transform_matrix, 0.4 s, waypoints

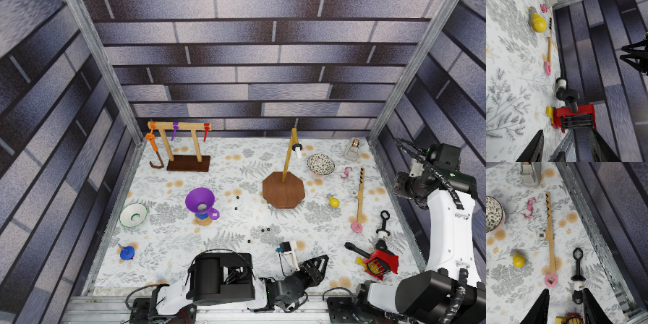R 290 -436 250, 49 -22 -84, -41 -91 0, 35. L 128 -191 86, 61 -78 -9, -15 -23 96, 45. Camera -120 59 893, 63 0 -78, 0 -100 0
right matrix: 0.772 -0.407 0.488 0.290 -0.343 -0.913 -0.219 -0.436 0.535 0.002 -0.845 0.250; gripper: 0.035
left matrix: 0.775 -0.153 0.614 0.128 0.575 -0.233 -0.784 -0.191 0.263 0.960 -0.093 0.086; gripper: 0.045

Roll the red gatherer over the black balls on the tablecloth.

right matrix: 0.772 -0.407 0.487 0.290 -0.343 -0.913 -0.219 -0.436 0.534 0.002 -0.845 0.250
left matrix: 0.851 -0.027 0.524 0.121 0.523 -0.052 -0.851 -0.271 0.050 0.998 -0.030 0.075; gripper: 0.046
